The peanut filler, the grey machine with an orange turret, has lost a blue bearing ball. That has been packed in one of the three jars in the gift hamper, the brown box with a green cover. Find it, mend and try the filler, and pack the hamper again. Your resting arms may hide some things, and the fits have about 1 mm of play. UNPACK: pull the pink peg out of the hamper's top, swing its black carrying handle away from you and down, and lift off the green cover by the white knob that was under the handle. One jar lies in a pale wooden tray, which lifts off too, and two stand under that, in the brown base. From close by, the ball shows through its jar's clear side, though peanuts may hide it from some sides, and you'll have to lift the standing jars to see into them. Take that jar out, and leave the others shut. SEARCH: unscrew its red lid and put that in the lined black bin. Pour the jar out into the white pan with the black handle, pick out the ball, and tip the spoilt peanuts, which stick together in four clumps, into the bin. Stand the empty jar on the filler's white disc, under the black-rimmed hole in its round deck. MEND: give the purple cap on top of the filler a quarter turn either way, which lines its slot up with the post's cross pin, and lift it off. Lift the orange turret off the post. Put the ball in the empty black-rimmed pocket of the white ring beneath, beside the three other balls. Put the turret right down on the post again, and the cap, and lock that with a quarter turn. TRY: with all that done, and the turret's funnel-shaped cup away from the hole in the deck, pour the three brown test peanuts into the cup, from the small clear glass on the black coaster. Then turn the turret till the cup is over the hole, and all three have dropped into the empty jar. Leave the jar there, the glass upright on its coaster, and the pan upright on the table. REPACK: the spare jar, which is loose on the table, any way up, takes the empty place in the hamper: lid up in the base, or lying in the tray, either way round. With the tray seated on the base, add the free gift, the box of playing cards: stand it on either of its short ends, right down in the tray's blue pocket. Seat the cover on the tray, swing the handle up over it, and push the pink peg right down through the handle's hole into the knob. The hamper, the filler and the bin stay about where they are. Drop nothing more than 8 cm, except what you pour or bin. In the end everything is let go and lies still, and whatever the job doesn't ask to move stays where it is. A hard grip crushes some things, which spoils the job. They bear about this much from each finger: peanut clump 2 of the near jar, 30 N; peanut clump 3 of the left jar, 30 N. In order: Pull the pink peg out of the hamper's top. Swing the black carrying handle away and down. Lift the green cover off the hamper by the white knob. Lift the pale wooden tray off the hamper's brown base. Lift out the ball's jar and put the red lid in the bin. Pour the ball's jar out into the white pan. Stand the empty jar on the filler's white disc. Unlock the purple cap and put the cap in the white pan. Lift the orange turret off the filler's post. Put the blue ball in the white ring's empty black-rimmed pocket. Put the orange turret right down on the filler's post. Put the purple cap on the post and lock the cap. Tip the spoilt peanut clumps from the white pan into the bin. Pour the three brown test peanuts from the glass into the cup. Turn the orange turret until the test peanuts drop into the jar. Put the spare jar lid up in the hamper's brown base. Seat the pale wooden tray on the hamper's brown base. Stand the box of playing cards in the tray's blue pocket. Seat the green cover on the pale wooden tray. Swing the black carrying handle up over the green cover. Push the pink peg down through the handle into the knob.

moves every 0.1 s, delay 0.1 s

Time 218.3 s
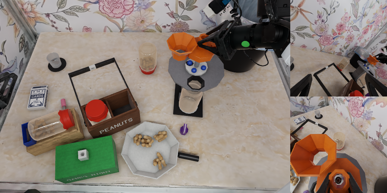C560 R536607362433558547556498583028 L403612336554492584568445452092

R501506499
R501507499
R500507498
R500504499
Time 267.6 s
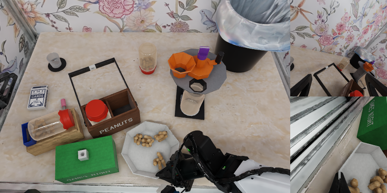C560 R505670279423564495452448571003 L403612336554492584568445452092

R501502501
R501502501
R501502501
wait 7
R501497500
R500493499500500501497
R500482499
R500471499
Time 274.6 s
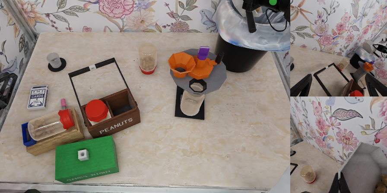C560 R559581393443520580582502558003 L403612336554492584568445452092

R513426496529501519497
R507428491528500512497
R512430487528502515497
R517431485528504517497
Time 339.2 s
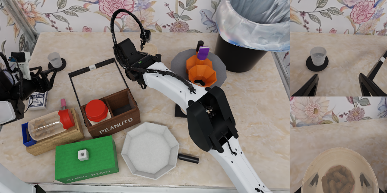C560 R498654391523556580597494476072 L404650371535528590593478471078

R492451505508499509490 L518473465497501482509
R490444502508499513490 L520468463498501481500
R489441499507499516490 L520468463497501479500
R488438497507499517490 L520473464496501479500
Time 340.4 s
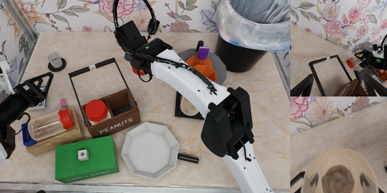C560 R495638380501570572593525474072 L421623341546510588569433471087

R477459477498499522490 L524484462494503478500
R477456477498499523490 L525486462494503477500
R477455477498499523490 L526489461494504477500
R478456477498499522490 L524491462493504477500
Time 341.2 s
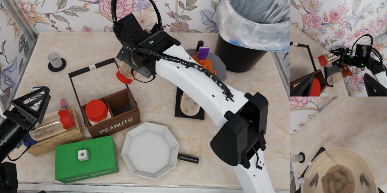C560 R487631366480579559582546466072 L435609318553493585540414468087

R472450468494498526490 L526496479491502474500
R470448465492498528490 L522501489490500477500
R469447463491498529490 L512503498491497481500
R469446463491498530490 L498507506492493487500
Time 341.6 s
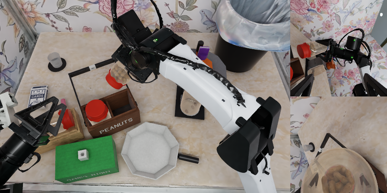C560 R482625355464580547570557457072 L448605309559485579517406469087

R470447463491499530490 L492507507494492492500
R471450464491498530490 L491507505496493496500
R471451468492498529490 L494507503497496497500
R474455479497498525490 L496507501498497498500
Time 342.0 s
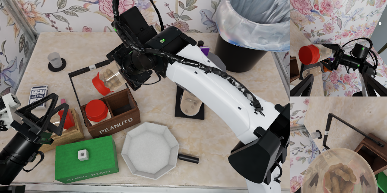C560 R477620345450578537557562447072 L447605311554484583513404473087

R475455483499498524490 L497506501
R477456486501498522490 L498505500
R478457486502498520490 L498503499
R478455488504497519490
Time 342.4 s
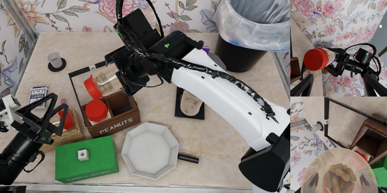C560 R474617339440574531547563439072 L446606311552485584512404475087

R480456490505497518490
R482457492505497517490
R484459493506497515490
R484459493506497515490
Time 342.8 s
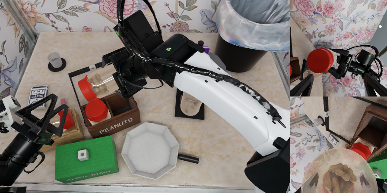C560 R472615336435570528542564436072 L446606311552485584512404475087

R484459492506497514490
R485460493507497513490
R486461496508497512490
R488463498509497511490
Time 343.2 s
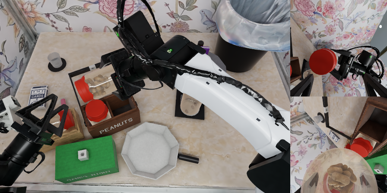C560 R471614334432569526539564434072 L446607311552485584512404475087

R489464500509497511490
R489465500509497510490
R489464500510497510490
R490466500509497509490
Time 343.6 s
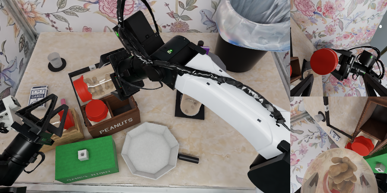C560 R470612333430567526538565434072 L446607311552485584512404475087

R492472501508498508490
R494481502506498505490
R497490503504499503490
R498497502
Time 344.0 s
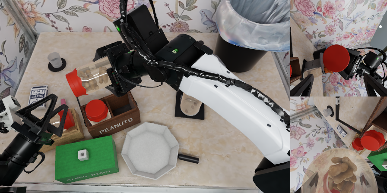C560 R468604333425560529534572440072 L446607311552485584512404475087

hold
R500503501
R500503500
R500503500
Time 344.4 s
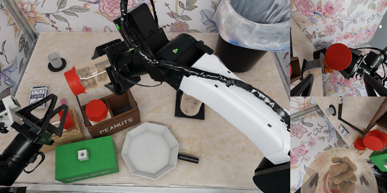C560 R468604334425559530534573441072 L446607311552485584512404476087

R500503500
R500503500
R500503500
R500503500
R500503500
R500503500
R500503500 L503499506
R500503500 L505498511
R500503500 L509496519
R500503500 L509493523
R501503501 L507487523505498501500
R501503501 L502480515508497501500
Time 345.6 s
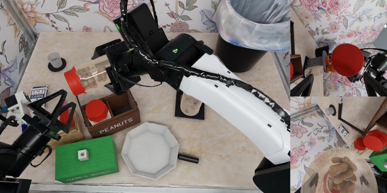C560 R467604333425559530534573441072 L449611316555491583511402482087

R501502501 L501475512510497501500
R500502499 L503473510510498501500
R500502499 L504474511509498501500
R499502498 L505476510508499501500
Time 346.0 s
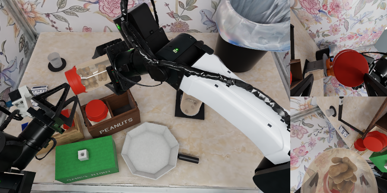C560 R468604334426559531534573441072 L450611321552490585511402482087

R498502496 L506477508508500501500
R496502494 L505477506508500501500
R496502493498497500490 L507478506508501502500
R495502493498497500490 L508478506507501502500
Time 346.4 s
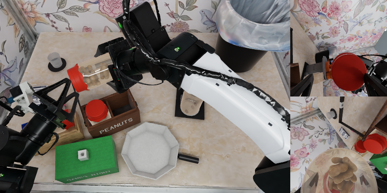C560 R469604336426559532533573440072 L450610324550489586511403481087

R495502493498497500490 L509479505507502502500
R495502492498497500490 L509481502506503502500
R494502491499496500490 L508481500506503502500
R494502491499496500490 L508481500506503502500
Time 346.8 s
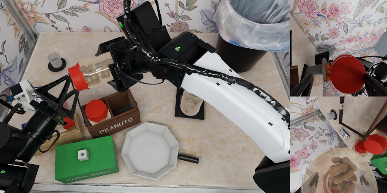C560 R470604336427559533532573440072 L450609325549489586512403480087

R494502491499496500490 L508481500506503502500
R494502491499496500490 L508481500506503502491
R495502491499496499490 L509483499506504502491
R495503491498496499490 L509485498505504502482
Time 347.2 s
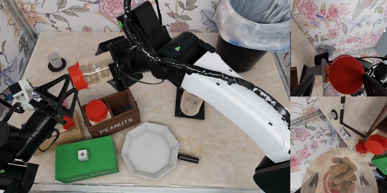C560 R469604337426559533531574440072 L450608325549488586512403479081

R495503490498496499490 L509488498504504501482
R495502491499496499490 L508490499503504501482
R494502491499496500490 L507494499502503501482
R494501491499496500490 L507495499502503502482
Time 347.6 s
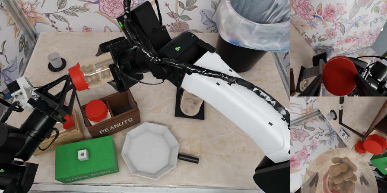C560 R470605336427560533532573439072 L450605325549485586512404476055

R493499493500496501490 L507496499501503502482
R493498494500496501490 L508497499501504501482
R493498494500496502490 L507499499500504501482
R492497495500497502490 L508500498500504500482
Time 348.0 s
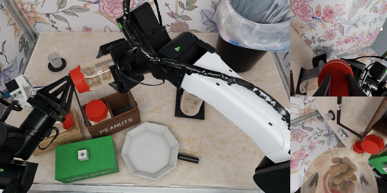C560 R470605335428561532534572439072 L450605326548485586513404475024

R492497495500497502490 L508498498500504500485
R492497495500497503490 L508496497501505500488
R492498495500497502490 L508494496502505500491
R492499494499497502490 L509492495503506500500
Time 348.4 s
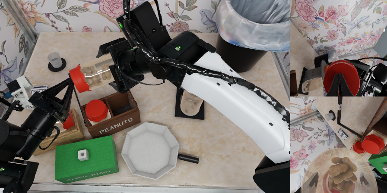C560 R470605336428561532534572439072 L449607326547487587514403478002

R492499494499497502490 L510491494503506499500
R492499494499497502490 L510491494503506499500
R492499494499497502490 L509491494503506499500
R492499494499497502490 L509491494503506499500
R492499494499497502490 L510491494503506500500
R492499494499497502490 L510491494503506499500
R492499494499497502490 L509491494503506499500
R492499494499497502490 L509491494503506499500
R492499494499497502490 L510491494503506500500
R492499494499497502490 L510491494503506499500
R492499494499497502490 L509491494503506499500
R492499494499497502490 L510490494503506499500
R492499494499497502490 L510491494503506500500
R492499494499497502490 L509491494503506500500
R492499494499497502490 L510491494503506499500
R492499494499497502490 L510491494503506499500
R492499494499497502490 L509491493503506499500
R492499494499497502490 L508491491503506500500
R492499494499497502490 L506492487503506500500
R492499494499497502490 L504494485503506500500
R492499495499497502490 L502496483502506500500
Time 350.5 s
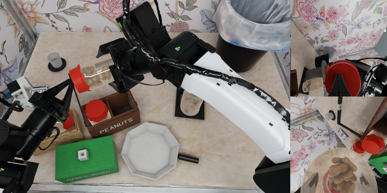C560 R470605335428561532534572440072 L449607326547488587514403479000

R494499497499497502490 L502497482503506500500
R497501499 L503499483502506500500
R499503502 L505502487501506499500
R501504505 L505504489500506499500
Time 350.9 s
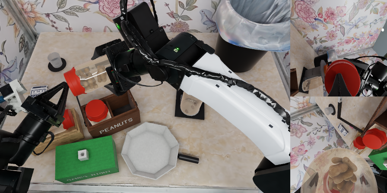C560 R468603332424559528535572440072 L447605322547485587515404476000

R502505507501503499490 L504504489500506499500
R503504508501503499490 L503504488500506499500
R504503508502503499490 L503505488500506499540
R505502508502504499490 L503506490499505499540
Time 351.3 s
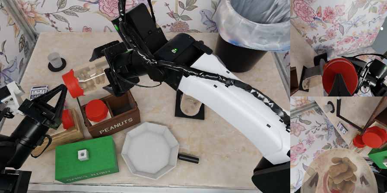C560 R466604332424559526536572440072 L447604320549484586515405474007

R506500509502504499490 L502510494497504499540
R506495509502504500490 L501514498496502499540
R505493509502504501490 L500514499496501498540
R505493508502504501490 L498513500496500498529
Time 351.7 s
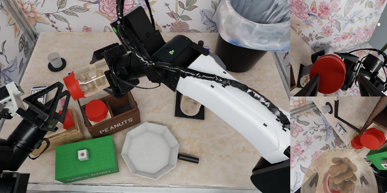C560 R466606332425561526537571440072 L448602318553482583514405471083

R505494507502503501490 L497514501496499498513
R505494506501503501490 L497510501497499498505
R506496505 L496505501498498499500
R506497504 L496500501
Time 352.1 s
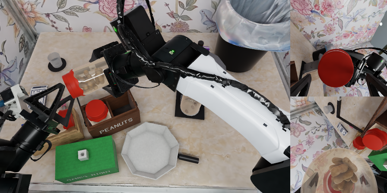C560 R466605333424559527535572441072 L449606317554485583512404474095

R505498502 L497499501
R504497501 L497499501
R504498501 L498499501
R504498501
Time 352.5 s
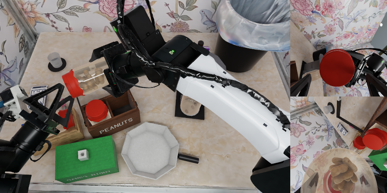C560 R466605333424559527535572440072 L448606317553485583513404475095

R504498501
R504498501
R503498500
R502497500
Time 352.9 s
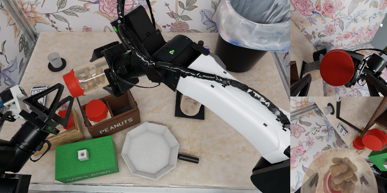C560 R467606333425560528535572440072 L448606318553485583513404475095

R501497499
R501498499
R500498500
hold
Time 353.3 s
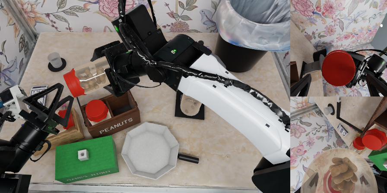C560 R467605333425560528535572440072 L448606318553485584513404475095

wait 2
L501498501
L501498501
L502497504
L503497507
L505496509
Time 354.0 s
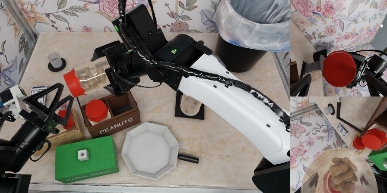C560 R467605333425560528535572440072 L448606318553486584513404476095

L505493509502499499500
L505490509503499499500
R500502500 L504489508504498499500
R500502500 L502489507504498500500
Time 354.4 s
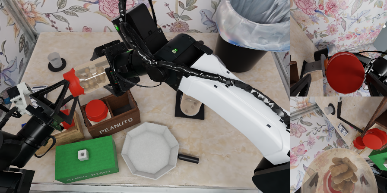C560 R467604333425559528534572440072 L451607321553488584512403479095

R500502500 L501490506504499500500
R500502500 L502490507504499500500
R500502500 L503491506504499500500
R500502500 L502492505503499500500
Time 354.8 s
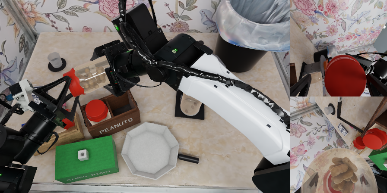C560 R467604333425559528534572440072 L451607323552488584512403479095

R500502500 L501491502504499500500
R500502500 L499490501504499500500
R500502500 L500491501504500500500
R500502500 L500492500503500500500
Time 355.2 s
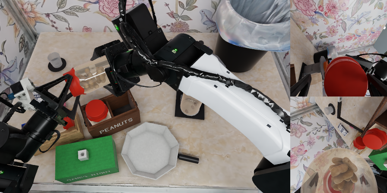C560 R467604333425559528534572440072 L452607324552488585512403479095

R499502500 L501493500503500500491
R500502500 L501494500503500500491
R500502500 L500496500502500500482
R499502500 L500498500501500500482
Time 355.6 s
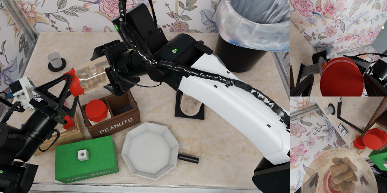C560 R467604333425559528534572440072 L452605324552485584512404476080

R500502500 L500499500500500500482
R500502500 L500500500500500500482
R500502500 L500502500499500500482
R500502500 L500502500499500500482
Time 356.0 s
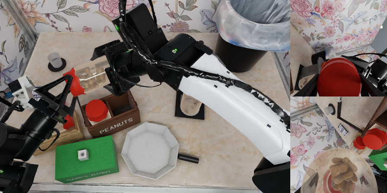C560 R467604333425559529534572440072 L452604324552485584512404475067

R500502500 L500502500499500500491
R500502500 L500502500499500500491
L500502500499500500491
hold
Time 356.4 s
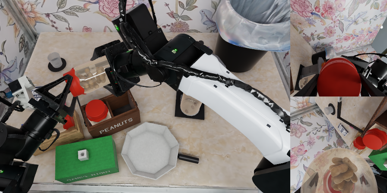C560 R467604333425559528534572440072 L452605324552485584512404475067

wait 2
R500501500500500499522
R500501500500500499522
R500501500500500499515
hold
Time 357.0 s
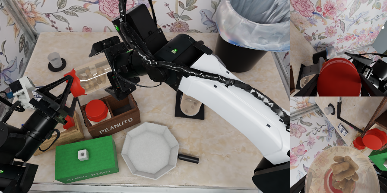C560 R467604333425559528534572440092 L452606324552487585512403477067

L500498500
L500498500
L500497500
L500497499
R505495498 L503497501501501502490
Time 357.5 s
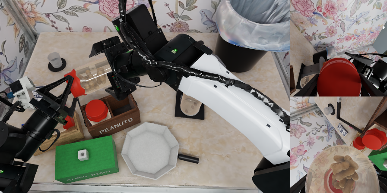C560 R467605333425560528535572440092 L452606324552487585512403477067

R511490496 L506498502501502505490
R521482492 L512499505500504512490
R531472488 L516499506499506518490
R535465486 L517500507498508522490
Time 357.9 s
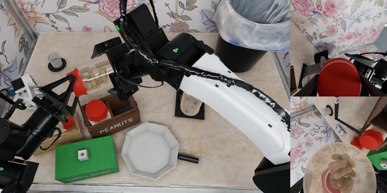C560 R470605332426562528536571439092 L454605325553489584517404477067

R535464484 L517506505497510525490
R531472483 L517513504495512527490
R529480484 L517515502495513528490
R533482483 L516515501495513528490
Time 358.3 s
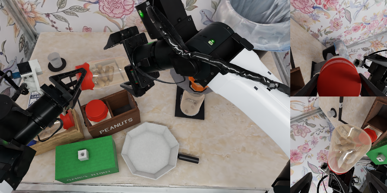C560 R480594330426560531534573441092 L458604329560503580536410476067

R539480481 L515516500495513527490
R531483482 L511516497495511521490
R534491482499497501500 L510516497495510519490
R536501482498497500500 L509515496495509519490
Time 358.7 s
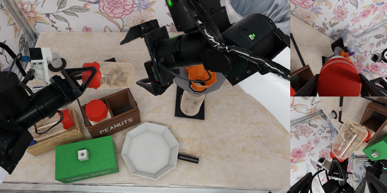C560 R490588327426559532533574441092 L461605331565520573554420474067

R539507484497497499500 L510512498496509518490
R540510486498497500500 L509510498497509518490
R538514486499496501500 L507511499497508518490
R538521486499496501500 L506512499496508519490
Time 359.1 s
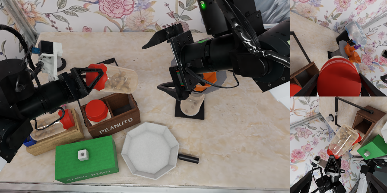C560 R503590324428561532534572440092 L464606331567532568564429470067

R523514490500495502500 L504510498497506514490
R521512491501495503500 L503511498496506514490
R522513492502495504500 L503511497496506515490
R532520491501496503500 L505509499496507517490
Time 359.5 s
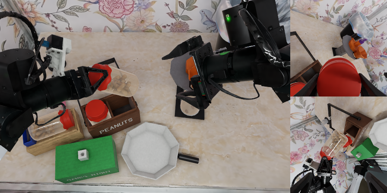C560 R513596322428562531535571438092 L466608332566542563571438467067

R523512492501496503500 L503508498497505514490
R522510490502495504500 L502510497497505514490
R524512488502494504500 L502512497496505515490
R533519486500495503500 L504511499496506517490
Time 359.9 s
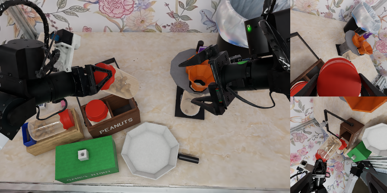C560 R523602321428562531535571439092 L468608333563550559577448463067

R524513487501495503500 L502509499496505514490
R521515484500494503500 L501510498496505514490
R522519482500494503500 L501510497496506516490
R529524482499495503500 L502510498496506517490
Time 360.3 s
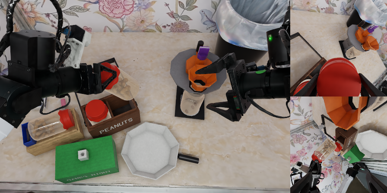C560 R534607320428562532535572439092 L470608334559559556581458459067

R521518483499495503500 L501510497496505514490
R518519482500494503500 L500511495496505515490
R518522481500494503500 L500511495495505516490
R524528480499495504500 L501510497495506518490
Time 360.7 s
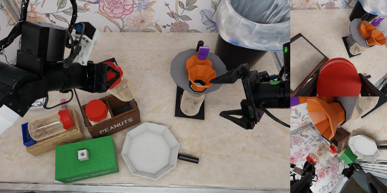C560 R544615317429563532535571439092 L471608335552567552584470454067

R517521483499495504500 L500510497495505514490
R515521483500495504500 L498512495495504514490
R515523483500494504500 L497513494494504515490
R521530482499496505500 L499512496495505517490
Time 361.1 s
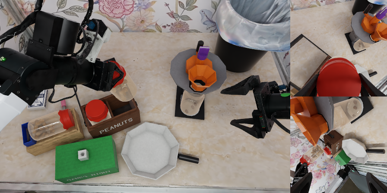C560 R553623315429563532536571439092 L473609335546574550585480450067

R514523484499496505500 L498511496495504514490
R513524484499495505500 L497512494495504513490
R514525484500495505500 L495513494494504513490
R519531483499496506500 L496512495494504513490
